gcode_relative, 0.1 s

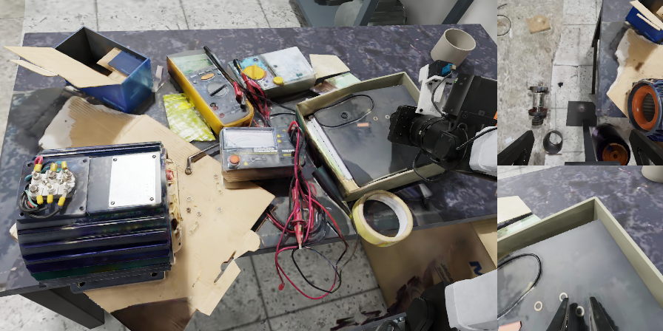R 367 -461 51, 74 -23 -64, -34 -94 -7, 20. L 278 342 303, 47 -1 -89, -1 -100 0, 95. Camera 37 7 555, 47 -24 -85, -26 -96 13

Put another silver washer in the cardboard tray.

T1 G91 G1 X-0.3 Y0.1 Z-0.5 A0.0 B0.0 C0.0 S21.0
